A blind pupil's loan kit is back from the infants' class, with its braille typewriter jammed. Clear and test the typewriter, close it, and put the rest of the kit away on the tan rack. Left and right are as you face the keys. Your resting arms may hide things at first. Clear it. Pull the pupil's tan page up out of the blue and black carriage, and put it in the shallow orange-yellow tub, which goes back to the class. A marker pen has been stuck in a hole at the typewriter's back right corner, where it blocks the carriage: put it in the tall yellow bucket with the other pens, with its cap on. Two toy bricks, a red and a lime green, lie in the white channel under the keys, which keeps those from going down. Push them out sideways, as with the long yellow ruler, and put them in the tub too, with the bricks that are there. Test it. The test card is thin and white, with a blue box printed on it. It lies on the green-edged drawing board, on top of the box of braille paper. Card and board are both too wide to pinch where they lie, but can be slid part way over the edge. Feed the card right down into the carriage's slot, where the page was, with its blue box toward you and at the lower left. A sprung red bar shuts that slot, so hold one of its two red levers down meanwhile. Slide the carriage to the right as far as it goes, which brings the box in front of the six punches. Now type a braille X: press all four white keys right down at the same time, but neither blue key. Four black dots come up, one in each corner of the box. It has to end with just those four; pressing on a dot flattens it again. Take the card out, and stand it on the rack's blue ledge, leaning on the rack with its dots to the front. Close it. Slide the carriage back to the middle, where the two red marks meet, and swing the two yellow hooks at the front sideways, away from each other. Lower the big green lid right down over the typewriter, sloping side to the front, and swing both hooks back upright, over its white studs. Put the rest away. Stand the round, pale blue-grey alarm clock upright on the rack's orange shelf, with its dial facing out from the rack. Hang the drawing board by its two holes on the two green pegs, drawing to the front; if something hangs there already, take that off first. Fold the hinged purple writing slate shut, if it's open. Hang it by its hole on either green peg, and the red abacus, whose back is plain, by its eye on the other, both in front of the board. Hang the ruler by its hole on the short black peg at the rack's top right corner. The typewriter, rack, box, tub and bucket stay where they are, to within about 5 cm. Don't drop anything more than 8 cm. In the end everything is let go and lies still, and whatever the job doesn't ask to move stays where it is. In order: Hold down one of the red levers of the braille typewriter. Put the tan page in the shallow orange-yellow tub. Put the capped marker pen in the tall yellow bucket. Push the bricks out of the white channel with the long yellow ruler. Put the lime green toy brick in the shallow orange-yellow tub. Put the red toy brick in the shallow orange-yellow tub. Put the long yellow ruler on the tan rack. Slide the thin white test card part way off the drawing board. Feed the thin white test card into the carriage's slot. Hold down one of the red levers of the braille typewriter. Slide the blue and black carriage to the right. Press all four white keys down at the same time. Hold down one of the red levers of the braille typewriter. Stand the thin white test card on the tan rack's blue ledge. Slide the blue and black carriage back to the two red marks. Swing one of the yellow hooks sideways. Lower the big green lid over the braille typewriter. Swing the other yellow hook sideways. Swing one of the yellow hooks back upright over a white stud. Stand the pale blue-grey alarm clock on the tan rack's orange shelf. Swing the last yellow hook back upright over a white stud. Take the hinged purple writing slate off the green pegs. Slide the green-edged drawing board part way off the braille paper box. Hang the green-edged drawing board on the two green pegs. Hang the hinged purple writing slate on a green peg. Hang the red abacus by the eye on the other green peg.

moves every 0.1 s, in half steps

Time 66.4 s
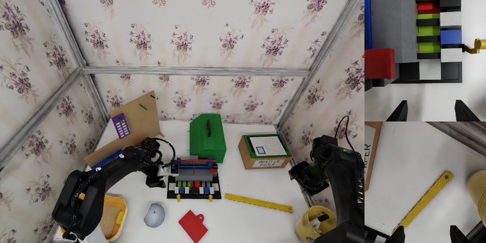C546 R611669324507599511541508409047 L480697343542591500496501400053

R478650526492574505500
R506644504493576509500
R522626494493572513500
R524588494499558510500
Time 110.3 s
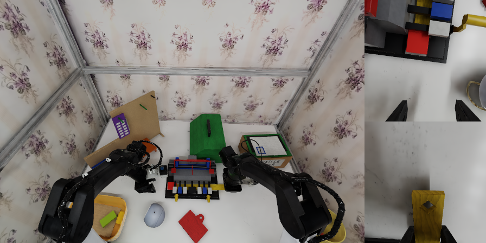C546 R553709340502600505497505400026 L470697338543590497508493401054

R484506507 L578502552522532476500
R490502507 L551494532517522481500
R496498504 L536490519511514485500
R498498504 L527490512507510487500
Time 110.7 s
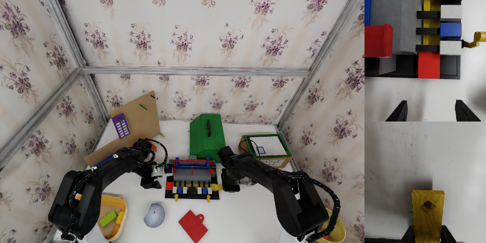C546 R552710341501600504496504400026 L475698343547588498499499400054

R498498504 L525490510505508490500
R498498504 L523490508505508490500
R498498502 L523490508505508490500
R498496502 L518494505503506492500
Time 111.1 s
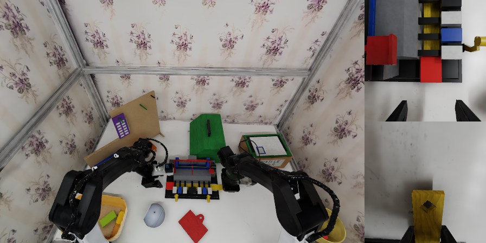C546 R552710341501600504496504400026 L477698343549587499497500400054

L512496503502504494500
R498496502 L506498502
hold
hold
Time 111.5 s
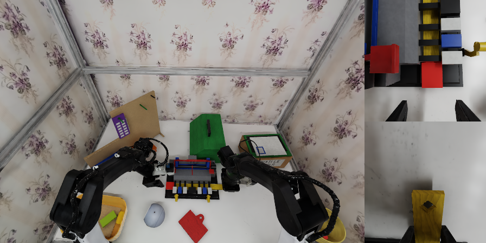C546 R552709341501600504496504400026 L478697344551586499496501400054

hold
hold
L510518499
L520536499
L530552496
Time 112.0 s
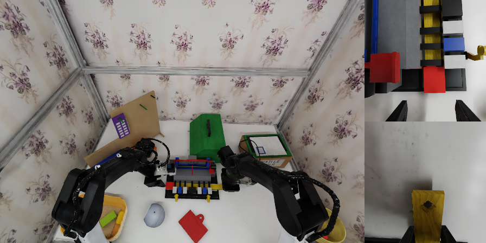C546 R552709341501600504496504400026 L480699344552586499494503400054

L529564492
L523562492496494502500
L520554497498494502500
L510536499500492502500
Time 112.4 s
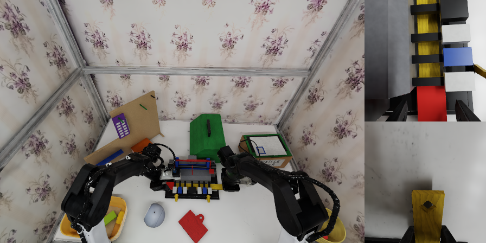C546 R552709341501600504496504400026 L485706343552585497493501400054

L502524500500492504500
L494516498498494504500
L492514497496494504500
L490514495496494506500
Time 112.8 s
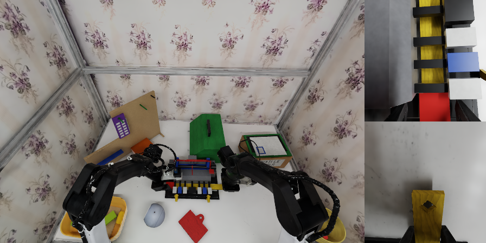C546 R552709341500600504496504400026 L486708344553585499493502400054

L490514495496494506500
L490512495496496506500
L490512495498496504500
L494508496
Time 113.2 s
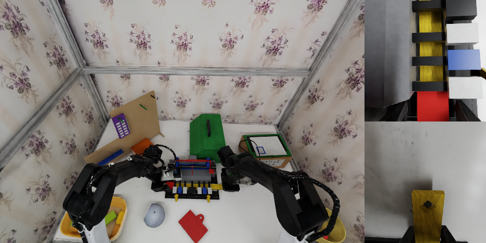C546 R552709341500600504496504400026 L486709343552586498495501400054

L494504496
L498498502
L500496504
L500496502
L500496502
L500496502
L502496502
L502496500
L502496500
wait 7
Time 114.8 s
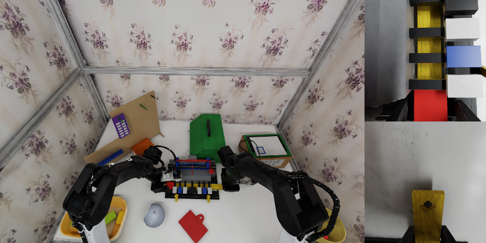C546 R552709341500600504496504400026 L485710343551586498496501400054

R522500500 L500498502500500500460
R544500499 L500498502500500500460
R564500495 L500498502500502500465
R580504492 L500498502500502500470
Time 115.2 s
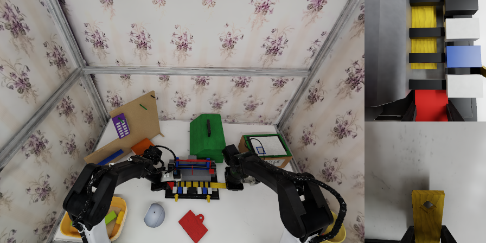C546 R557708342500600506495506400025 L485710343551586498496501400031

R581510488 L500498500500500500470
R577512488 L502498500500500500470
R577510488
R575508490500496498490
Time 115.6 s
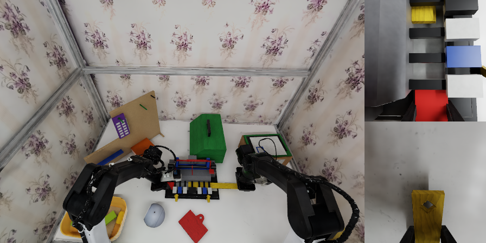C546 R568708341500600504494504400025 L485710343551586498496501400031

R575508490 L480492501
R575510490 L460488503
R575510490498496496490 L444466498
R575510490 L433448495
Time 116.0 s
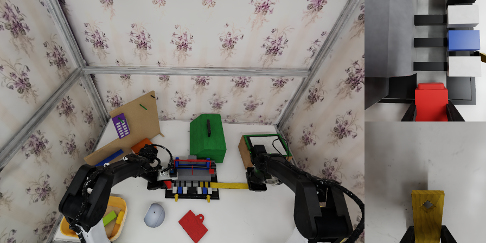C546 R581708341500600505494505400025 L479707343550587500497501400031

R575510490 L426426481498494500490
R577508490 L422410474498488500490
R579506490 L407416459494462500490
R582504492500494498490 L394430448490440501490
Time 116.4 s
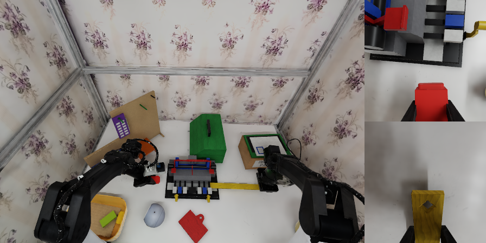C546 R594708339501600505493505400025 L466692342550586510510506401031

R586502496500494498490 L379454435482422503490
R588498497500492498490 L371472431474412506490
R574500499498492498490 L363486434470408506490
R558506494494492500490 L359494432468406506490
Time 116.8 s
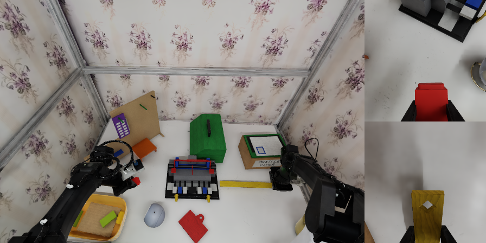C546 R607705340503600509493509401025 L445682334541587527551503414031

R529518488492492503490 L356510426468406506490
R511524485490494503490 L360518422470408504490
R501524486490496503490 L366532420476408504490
R499524488490498505490 L368538422482410503490
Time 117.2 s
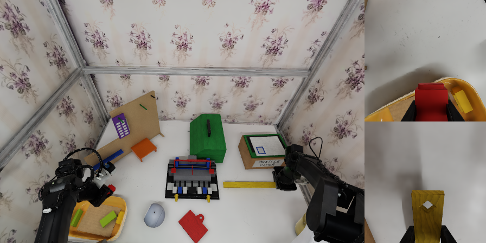C546 R610704340503600508496509400025 L422682324522590537587499450031

R499524488490498505490 L380540425488416505490
R499524488492498503490 L389538432490422505490
R499518492494500502490 L422552452492444505490
R502510494 L446566472494464502490
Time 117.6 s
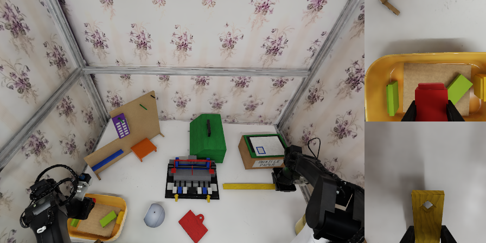C546 R610706339502600506496506400025 L406687314505592539599500487031

R502508494 L471580490496482502490
R500506496 L478582500498490502490
R498504496 L478582506500492504490
R498504496 L479580510502494506490
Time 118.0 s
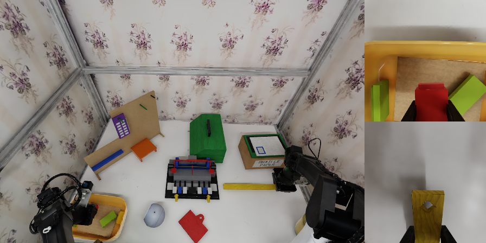C546 R610707339502600505496505400025 L406699312505593537600498490031

R498504498 L479570510502494506490
R498504498 L479558510502494506490
L479534510503494508490
L480520507502494506490
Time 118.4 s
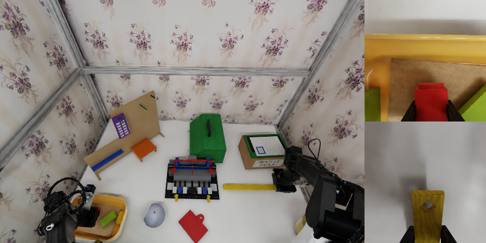C546 R610707338502600505496505400025 L404706313504592538600499491031

L484512503502496504490
L490514501
L494514496
L498516496
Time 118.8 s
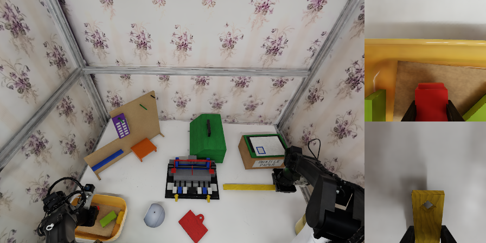C546 R610707339502600505496505400025 L403707314502592539600501492031

L498512496
L498508498
L496502498
L498502498
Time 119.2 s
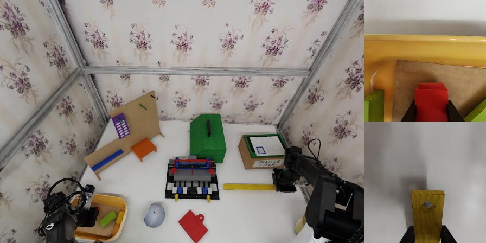C546 R610707339502600505496505400025 L403708314502592539600501493031

hold
hold
hold
R480476497512486501490 L502500500498500500516
R462452497524472502490 L502500500498500500516
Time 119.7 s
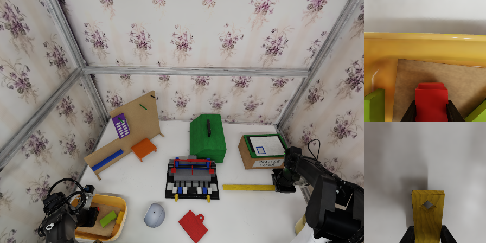C546 R609708337501600505498505400025 L403708313502592539600501493038

R435414493544452505490 L502500500498500500514
R418376504562436503490
R406362509572426501490
R400368509574420500490
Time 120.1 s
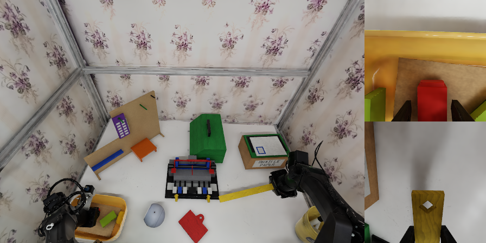C546 R599694334495596527520527406025 L402708313501592538600501494045

R396378504572418499490 L502472500
R394380502574418497490 L502446500
R392376502576418496490 L502408502
R390372502580420496490 L500386504
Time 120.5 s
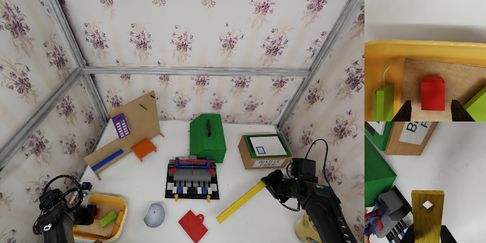C546 R582676331478580555554557438025 L402700314500592539600502494045

R388370502582420498490 L532388500508508493511
R386372498584422500490 L564398495511514487511
R384372499588424503490 L614416498522526476506
R384372499591424505490 L645422505532536470500
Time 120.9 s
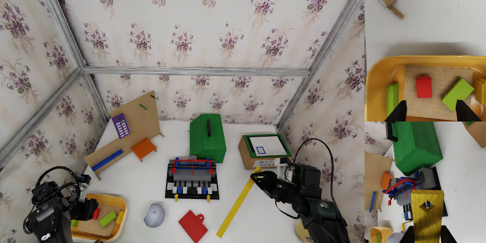C546 R566662329454558567567572483025 L410684315505588546599502486055

R383372497595426507490 L661426510538544465500
R385368496597426509490 L663426512539548461500
R385366491601426509490 L663424514535550457500
R387362486603428508490 L661424514533550453500
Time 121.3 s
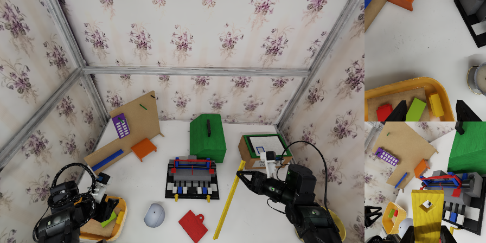C546 R549651329428531562560573532026 L435674316532576556591493458055

R390362480607430508490 L658420518530552452500
R392364474607432508490 L650412525532552449500
R399370467607438508490 L649412529528554448500
R407374461605442510490 L649410531526556448500
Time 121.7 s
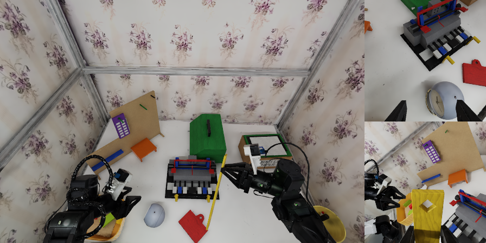C546 R534641328411510544541558570026 L456666317560562551574483435055

R431390463591456509490 L651408533524560448500
R451404466579468510490 L651402531526564446500
R474416472561482510490 L650394527528568448500
R488426479547490509490 L648382521530572448500
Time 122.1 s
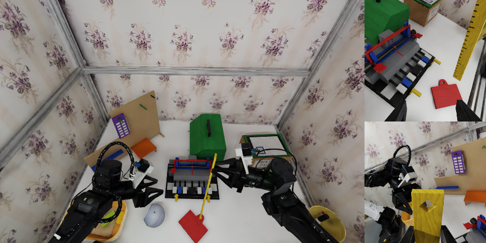C546 R524634325404497526523537590026 L479659321584546528545470416055

R497436484536496505490 L648368517532576447500
R499444488529498506490 L643354513534580445500
R499448490524498504490 L627360503534576449500
R499450490522498504490 L610376494531570456500
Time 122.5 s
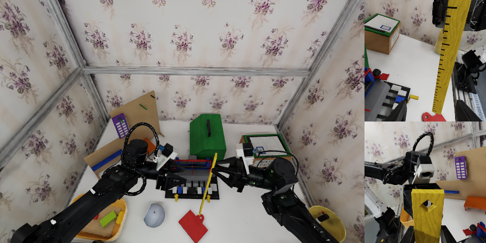C546 R524631324403494524521529593026 L505646326597525493502468405055

R499458492520500505490 L577402486525556464500
R499472492514500503490 L553422482520544470500
R500488494506500502490 L525442482516530479500
R502494498 L511456485515520485500
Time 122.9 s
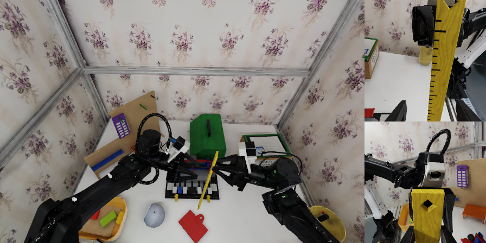C546 R524627323403491523520523595026 L514639325596516476481473406055

L503462488513512487500
L501468490511510489500
L501472492511508491500
L501474492511508491500
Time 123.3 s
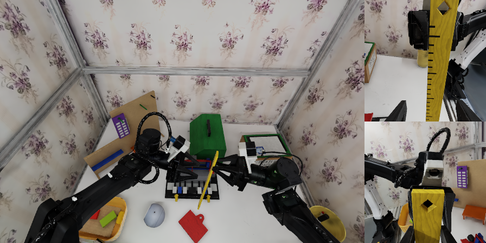C546 R524626323403491523520522595026 L514637324596514474478475406055

L502478494510506493500
L502484496508504493500
L500492498506502496500
hold
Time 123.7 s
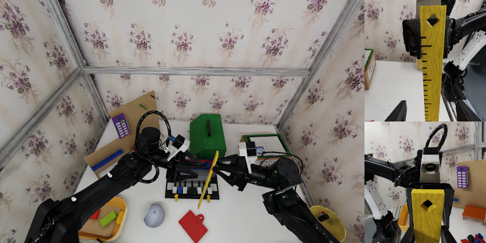C546 R524626323403491523520522595026 L514635324595512472475479405055

hold
hold
hold
hold
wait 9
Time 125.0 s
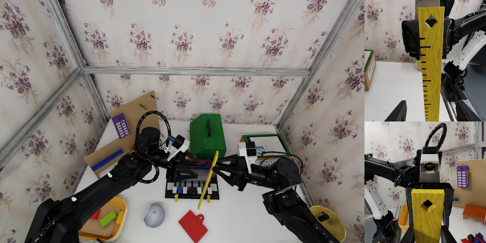C546 R524627323403491523520523595026 L514635324595512472475480405056

hold
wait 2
L516500497
L531502492
L547502488
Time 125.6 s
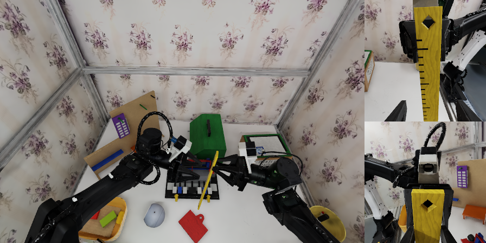C546 R524627323403491523520523595026 L517635322595512471474480406056

L553504490
L550508498496494500500
L544506503498494498500
L531500508500494498500
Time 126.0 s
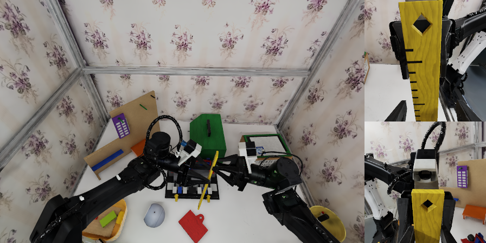C546 R524627323403491523520523595026 L524635319595511471473479406056

L519502509
L509502511
L507502510
L507502508
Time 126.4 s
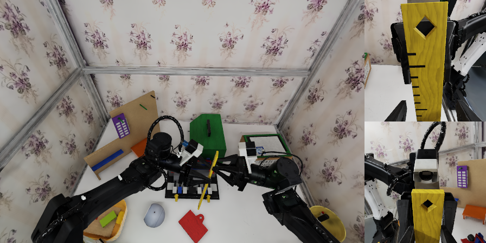C546 R524627323403491523520523595026 L525635319595511472475480405056

L507502508
L506502506
L504500504
L502496502
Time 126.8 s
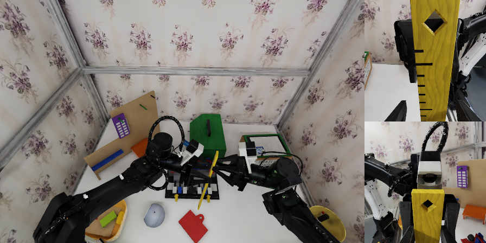C546 R524627323403491523520523595026 L525636320596512473476479405056

L502494500
L500496500
L500496500
L500496500
L500496500
L500496500
L500496500
hold
L500496500
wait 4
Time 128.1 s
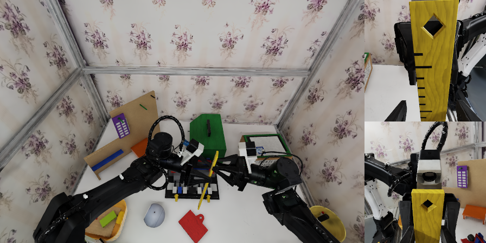C546 R524627323403491523520523595026 L525636320596511473476479405056

L500500500498500500460
L500500500498500500460
L500500500500500500463
L500500502500500500475
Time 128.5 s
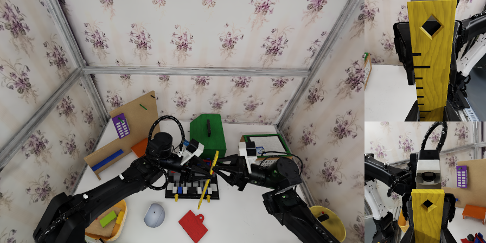C546 R524627323403491523521523595026 L525636320595511472475479405025

L500500502500500500475
L500500502500500500475
R500500498500500500531
R500500498500500500531
R520502495500500500526
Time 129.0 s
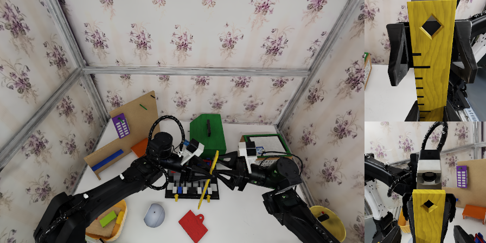C546 R524626323403491523521523595055 L526636320595511472475479405025

R539504489
R559508484
R566518477
R552526476498494498500
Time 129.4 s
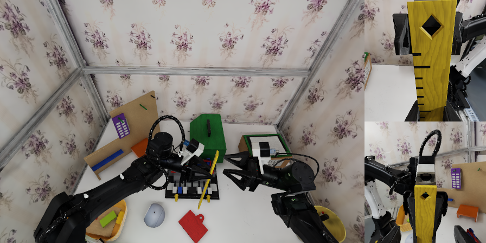C546 R533625322404489527524521595055 L526636320595511472475479405025

R538526477496492498500
R516520479496490498500
R507518483498492498500
R501518488496494498500
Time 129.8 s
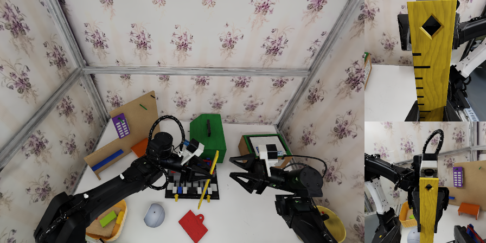C546 R537625320403490524521521596055 L526636320595511472475479405025

R502520494
R502522498
R502522500
R502518500
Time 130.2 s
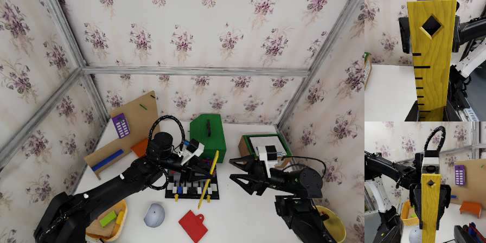C546 R537627319403490523520522596055 L526636320595511472475479405025

R502510502
R502506502
R500502502
hold
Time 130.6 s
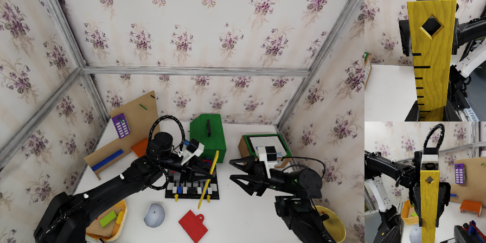C546 R537628319403491523520522595055 L526636320595511472475479405025

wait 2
R514512523492510499500 L494486527500480504490
R527522544484522499500 L488474553500462506490
R554538578472540496500 L477454592501436512490
R570550605464552495500 L461438621501416514490
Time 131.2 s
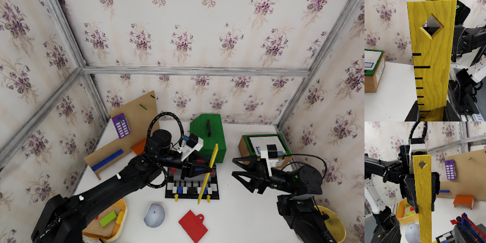C546 R542631325406494534530531590055 L525632328598514489492479403025

R583556624459560487494 L450430642499402516490
R586562632458562481494 L445438648497396518490
R588570630458558473500 L443456651495394520490
R589582624457552465500 L437468655496392522490
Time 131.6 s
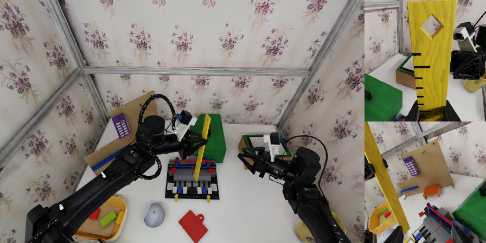C546 R555640345420510559557545569050 L519618348592519534537483409025

R593588617457546459500 L433490657499390520490
R594590609456542453500 L436512659503390520490
R598588601456536451500 L431544654507390520490
R601586595454532449500 L427550648515390517490
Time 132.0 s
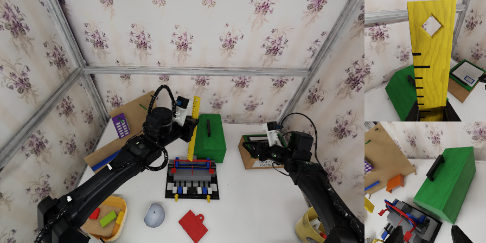C546 R567651362437536568576546546050 L513618368567525570574490433025

R605580594454530449500 L414552637525390514490
R607574590454528451500 L403544632535390509490
R607570588458526451500 L392546618539390507490
R607566588458524451500 L384558607537390507490
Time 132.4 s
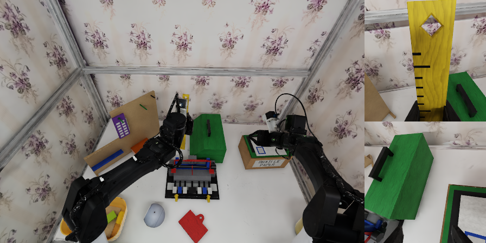C546 R585663382461566565592533522050 L502631391517519597598503482025

R607568584460522451500 L381568595530388504490
R604570580462520451500 L378570585528388502490
R593570561464518453500 L377564577526388498490
R584566548467514456500 L375556569526386494490
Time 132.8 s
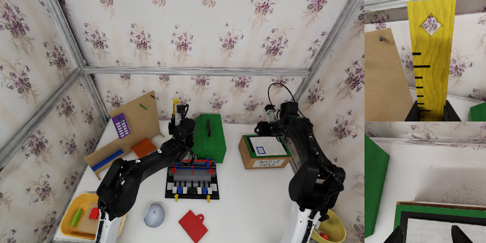C546 R601674398485581556599514507050 L489648407468509594595508531025

R562552527471510466500 L380540555521404492490
R543536515478506474500 L389536544514422493490
R522522496483502483500 L408522529508448495490
R509510489489498489500 L428510525504468498490
